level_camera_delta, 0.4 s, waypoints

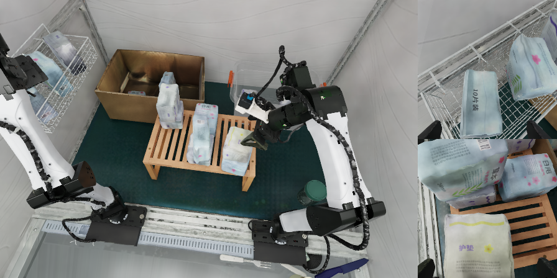R 133 541 375, -61 77 20, 31 0 95, 91. L -476 406 422, -57 61 55, 70 1 71, 79. Camera 879, 2 85 53, 100 -3 0

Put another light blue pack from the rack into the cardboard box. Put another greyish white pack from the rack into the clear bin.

R500500497499499500501 L499496501503500501499
